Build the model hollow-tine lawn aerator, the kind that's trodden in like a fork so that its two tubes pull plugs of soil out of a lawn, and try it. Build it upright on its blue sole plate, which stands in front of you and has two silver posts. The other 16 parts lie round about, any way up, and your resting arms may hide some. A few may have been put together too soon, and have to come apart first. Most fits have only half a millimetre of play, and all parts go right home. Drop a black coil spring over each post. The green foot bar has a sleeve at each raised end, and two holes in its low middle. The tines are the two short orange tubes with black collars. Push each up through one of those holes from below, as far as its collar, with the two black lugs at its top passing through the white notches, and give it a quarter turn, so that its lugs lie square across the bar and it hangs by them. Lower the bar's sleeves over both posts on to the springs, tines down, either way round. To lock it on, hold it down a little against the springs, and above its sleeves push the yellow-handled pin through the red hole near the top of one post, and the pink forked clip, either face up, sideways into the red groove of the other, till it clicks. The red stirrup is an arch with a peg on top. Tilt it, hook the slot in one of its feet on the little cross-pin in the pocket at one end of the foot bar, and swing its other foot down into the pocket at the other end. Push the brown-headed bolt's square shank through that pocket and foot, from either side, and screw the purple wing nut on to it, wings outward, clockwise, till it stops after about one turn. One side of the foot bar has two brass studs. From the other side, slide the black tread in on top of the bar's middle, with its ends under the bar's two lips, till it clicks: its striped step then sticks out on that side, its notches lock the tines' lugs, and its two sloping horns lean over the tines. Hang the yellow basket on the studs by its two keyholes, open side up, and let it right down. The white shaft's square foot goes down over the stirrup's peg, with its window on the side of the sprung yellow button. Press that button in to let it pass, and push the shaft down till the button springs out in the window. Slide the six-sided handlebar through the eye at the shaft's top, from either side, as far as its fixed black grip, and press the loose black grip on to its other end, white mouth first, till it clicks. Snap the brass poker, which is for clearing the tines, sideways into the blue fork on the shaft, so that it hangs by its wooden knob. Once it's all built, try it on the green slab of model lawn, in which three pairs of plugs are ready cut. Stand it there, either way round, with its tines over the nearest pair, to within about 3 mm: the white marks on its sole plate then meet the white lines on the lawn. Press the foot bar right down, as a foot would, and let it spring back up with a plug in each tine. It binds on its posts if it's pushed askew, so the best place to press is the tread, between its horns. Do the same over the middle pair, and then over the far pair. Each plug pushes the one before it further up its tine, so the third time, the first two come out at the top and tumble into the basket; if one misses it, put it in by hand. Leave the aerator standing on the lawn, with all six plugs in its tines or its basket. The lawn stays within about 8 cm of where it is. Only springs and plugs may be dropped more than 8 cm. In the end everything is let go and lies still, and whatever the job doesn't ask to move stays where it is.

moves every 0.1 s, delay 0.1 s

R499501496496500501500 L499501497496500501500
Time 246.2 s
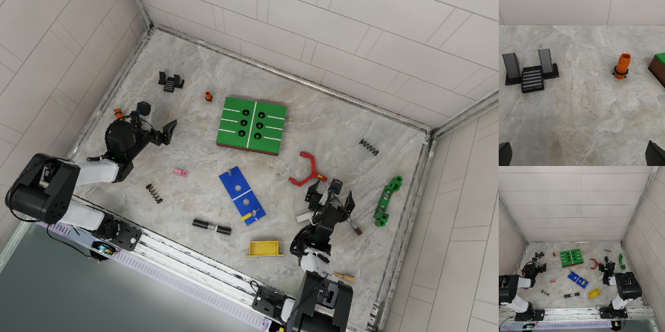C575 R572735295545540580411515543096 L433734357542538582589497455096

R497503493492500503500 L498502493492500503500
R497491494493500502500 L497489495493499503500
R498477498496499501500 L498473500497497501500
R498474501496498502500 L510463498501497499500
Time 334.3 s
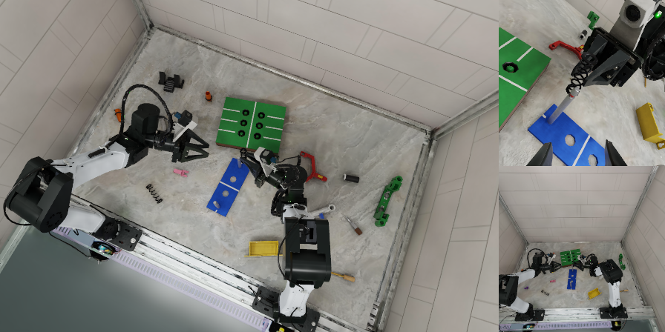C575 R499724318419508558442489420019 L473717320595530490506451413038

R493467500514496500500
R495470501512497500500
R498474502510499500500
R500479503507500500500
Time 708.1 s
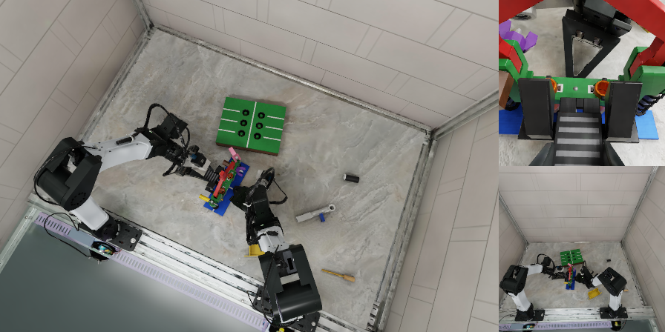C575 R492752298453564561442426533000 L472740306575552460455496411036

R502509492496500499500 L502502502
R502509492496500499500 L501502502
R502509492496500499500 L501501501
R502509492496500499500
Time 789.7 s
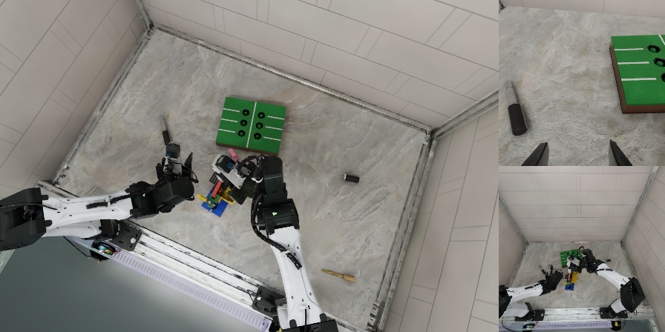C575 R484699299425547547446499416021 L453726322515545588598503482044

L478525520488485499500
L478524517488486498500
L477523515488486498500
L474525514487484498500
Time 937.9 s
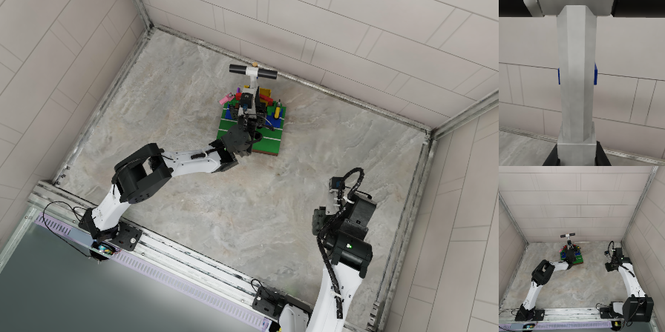C575 R556710273503591542400500508024 L508702365518491598598495481022

L475682487470499555490
L471690488467499559490
L469684488467498557490
L469684487466499556490
L468684487466499555490
L467684487466499554490
L468683485467499554490
L469683483468499554490
L470683483468499555490
L471683483469499556490
L470683485468499556490
L468683487467499556490
L468683487467498556490
L469683486467499556490
L481640492475499542490
L493598498484500528490
L498567500489500520490
L502539502493500512490
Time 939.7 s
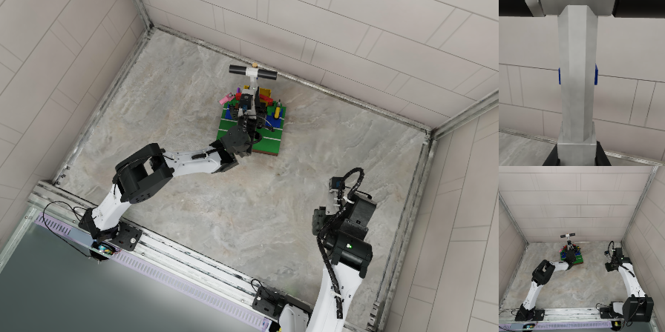C575 R556710273503591542400500508024 L508702365518490598598495481022

L502521502495501508490
L502502502498501505490
L502499502497500505490
L501497502497500506490
L501498502497500505490
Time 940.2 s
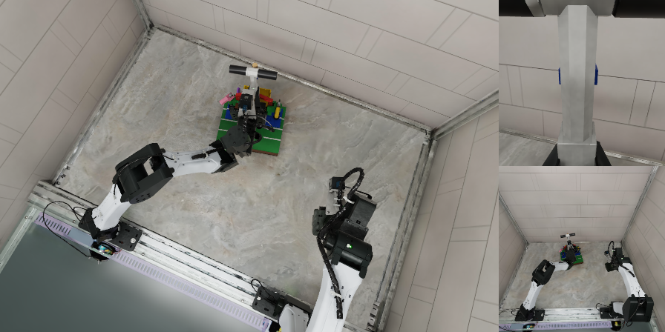C575 R556710273503591542400500508024 L508702365518490598598495481022

L501498502498500505490
L501498502498500505490
L501498502498500505490
L501498502498500505490
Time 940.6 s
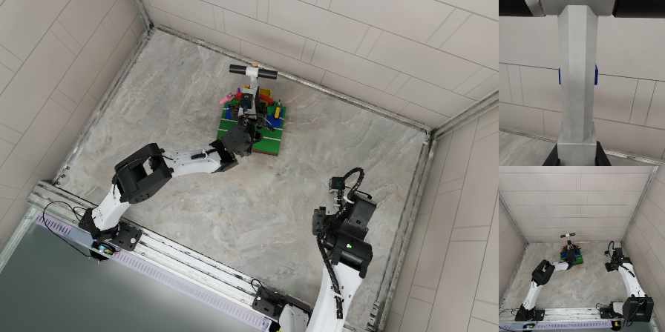C575 R556710273503591542400500508024 L508702365518491598598495482022

L501498502498500505490
L501498501499500505490
L501498501499500504490
hold
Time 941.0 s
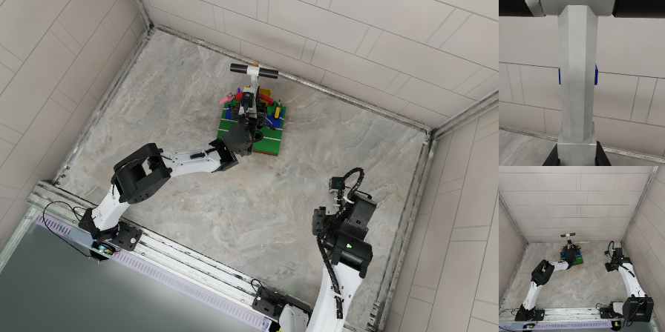C575 R556710273503591542400500508024 L508702366518493598598497482022

hold
hold
hold
hold
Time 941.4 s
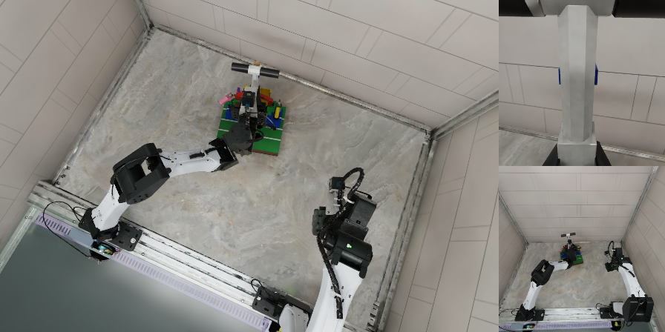C575 R556710273503591542400500508024 L509702366518494598598498481022

hold
hold
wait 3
L499500500500500500517
L499500500500500500517
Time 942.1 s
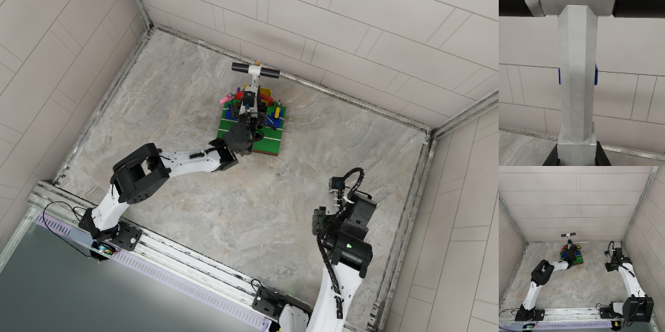C575 R556710273503591542400500508024 L509702366519494598598499481022

L499500500500500500515
L499498500
L499497500
L499497500
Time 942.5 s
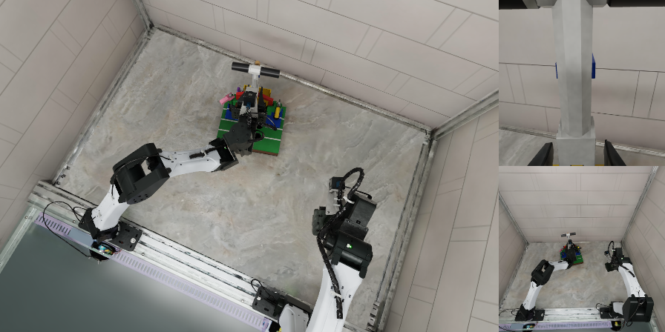C575 R556710273503591542400500508024 L509703366519495598598501481037

L499497500
L499497500
L499497500
L499497500
L499498500
hold
